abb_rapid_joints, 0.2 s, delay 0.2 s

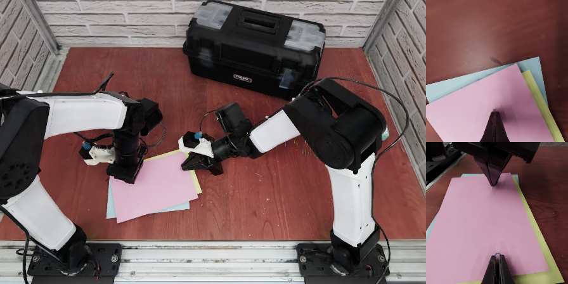R joints 39 119 53 16 -53 -41, 238 63 19, -20 86 -46, 98 21 -3, 7. L joints -27 98 53 -59 -6 -108, 198 217 20, -18 20 -96, 96 -17 -21, 0. Camera -118 -6 707, 53 0 -85, 0 -100 0
T_ROB_R: MoveAbsJ [39.5,119.1,52.8,16.4,-52.9,-41.4], vmax, fine, tool0;
T_ROB_R: g_MoveTo 6.6;
T_ROB_L: MoveAbsJ [-27.2,98.4,53.3,-58.7,-6.1,-107.9], vmax, fine, tool0;
T_ROB_L: g_MoveTo 0.0;

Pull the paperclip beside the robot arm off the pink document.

T_ROB_R: MoveAbsJ [38.9,119.5,52.6,16.4,-53.3,-42.1], vmax, fine, tool0;
T_ROB_R: g_MoveTo 0.0;
T_ROB_L: MoveAbsJ [-26.7,98.5,53.2,-59.0,-6.0,-107.4], vmax, fine, tool0;
